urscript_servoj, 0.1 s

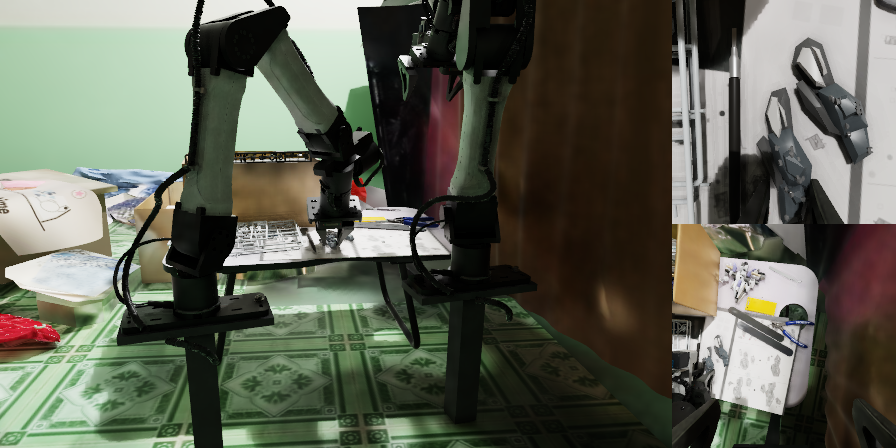R joints -14 78 98 -83 -7 -12, 281 -269 302, 49 1 -87, -1 -100 -1, 94. L joints -57 102 56 -25 -21 -45, 248 -50 18, 47 -6 -88, -14 -99 -1, 27. Camera -696 211 315, 93 -27 -26, -28 -96 -1
servoj([-0.2399, 1.3565, 1.7191, -1.4432, -0.1243, -0.2032]) # right
rq_move(0) # right
servoj([-0.9929, 1.7818, 0.9742, -0.4369, -0.3670, -0.7898]) # left
rq_move(181) # left

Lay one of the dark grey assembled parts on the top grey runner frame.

servoj([-0.9811, 1.7223, 1.0004, -0.5270, -0.3549, -0.7720]) # left
rq_move(237) # left
